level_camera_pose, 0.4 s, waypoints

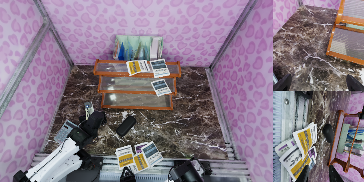R -55 846 54, -22 58 78, -13 -81 57, 34. L -254 823 353, -20 58 79, 97 0 24, 90. Camera 973, -1 85 53, 100 1 0
R486711263478558578487419557034 L437706338480558579597500524090

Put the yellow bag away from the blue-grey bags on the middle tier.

R488731269478558579484418556034 L437706338480558579597500525090
